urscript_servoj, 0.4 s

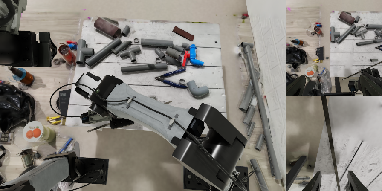R joints 61 114 84 -61 1 -46, 182 84 48, 1 -3 -100, 96 28 0, 45. L joints 12 77 99 -84 7 10, 275 268 306, 47 -2 -88, 0 -100 2, 92. Camera 55 0 721, 28 3 -96, 5 -100 -1
servoj([1.0574, 1.9836, 1.4631, -1.0720, 0.0226, -0.7952]) # right
rq_move(131) # right
servoj([0.2142, 1.3475, 1.7198, -1.4721, 0.1211, 0.1797]) # left
rq_move(0) # left

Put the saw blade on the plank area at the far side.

servoj([1.0661, 2.0290, 1.4835, -1.0469, 0.0047, -0.8966]) # right
rq_move(133) # right
